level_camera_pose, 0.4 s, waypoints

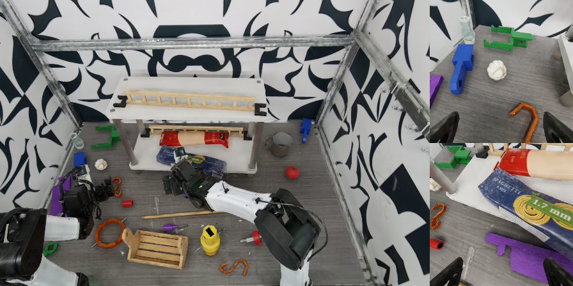R -126 759 473, -38 64 67, 92 15 37, 91. L -443 813 485, -20 40 89, 97 -6 25, 93. Camera 889, 0 77 63, 100 1 0
R468690368462564567592515537091 L389703371480540589597494525093

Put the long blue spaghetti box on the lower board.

R475697371494575566600504505092 L389703371480540589597494524093
